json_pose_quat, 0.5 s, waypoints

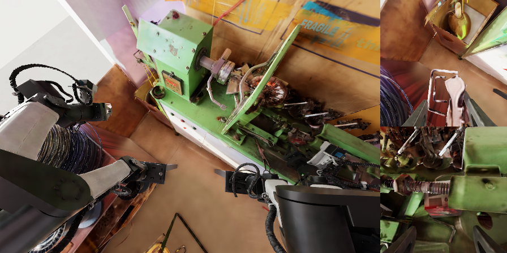R 149 -410 144, 81 -25 -53, -34 -93 -9, 72. L 231 413 196, 44 9 -89, 12 -99 -4, 50. Camera 57 -2 666, 28 8 -96, 10 -99 -5
{"right": {"position": [0.149, -0.410, 0.144], "rotation": [0.044, 0.857, -0.175, 0.483], "gripper": 0.072}, "left": {"position": [0.231, 0.413, 0.196], "rotation": [0.035, -0.972, -0.054, -0.227], "gripper": 0.050}}

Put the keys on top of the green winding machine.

{"right": {"position": [0.150, -0.404, 0.139], "rotation": [0.038, 0.852, -0.174, 0.492]}, "left": {"position": [0.247, 0.391, 0.205], "rotation": [-0.008, -0.972, 0.023, -0.234], "gripper": 0.043}}
